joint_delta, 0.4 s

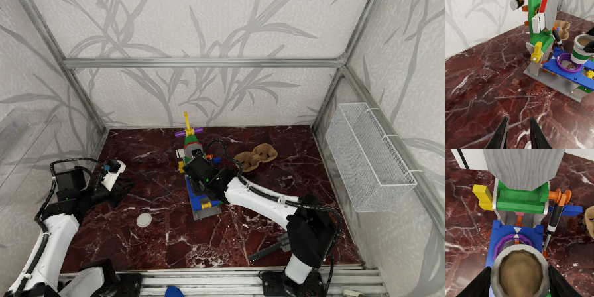R joints 51 96 75 -33 20 22, 317 -2 174, 61 22 -76, 37 -93 3, 63. L joints 15 57 40 -27 46 35, 287 251 202, 66 -57 -49, -65 -76 0, 24. Camera -121 -72 892, 63 0 -78, -1 -100 0

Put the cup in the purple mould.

R505506475580513503494 L500500500500500500499
